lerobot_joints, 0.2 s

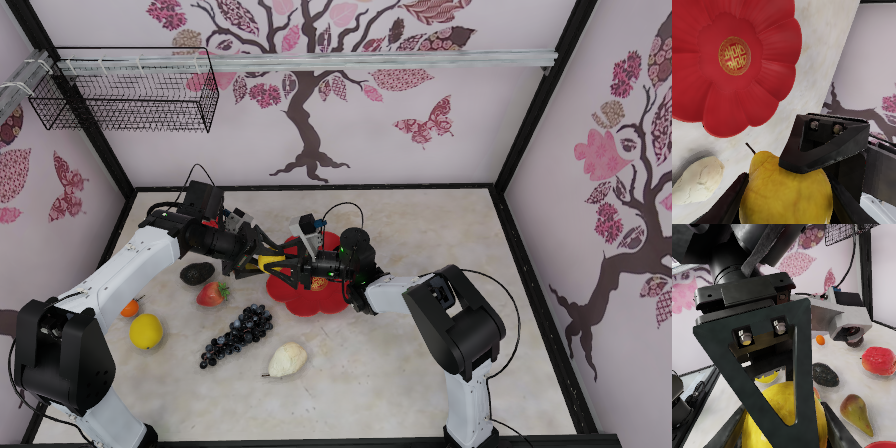R joints 32 112 58 56 -51 17, 347 69 205, 12 99 2, 95 -11 -28, 51. L joints -17 98 83 -46 45 -46, 350 72 200, 12 -76 -63, 23 -60 77, 51. Camera -124 -58 889, 64 -1 -77, -2 -100 0
{"right_j1.pos": 32.1, "right_j2.pos": 112.0, "right_j3.pos": 58.2, "right_j4.pos": 55.5, "right_j5.pos": -50.5, "right_j6.pos": 17.1, "right_grip.pos": 55, "left_j1.pos": -17.2, "left_j2.pos": 98.3, "left_j3.pos": 82.8, "left_j4.pos": -45.7, "left_j5.pos": 44.7, "left_j6.pos": -46.2, "left_grip.pos": 55}

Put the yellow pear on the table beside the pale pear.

{"right_j1.pos": 32.3, "right_j2.pos": 112.8, "right_j3.pos": 58.8, "right_j4.pos": 56.4, "right_j5.pos": -49.8, "right_j6.pos": 17.3, "right_grip.pos": 28, "left_j1.pos": -17.2, "left_j2.pos": 98.3, "left_j3.pos": 82.8, "left_j4.pos": -45.7, "left_j5.pos": 44.7, "left_j6.pos": -46.2, "left_grip.pos": 27}
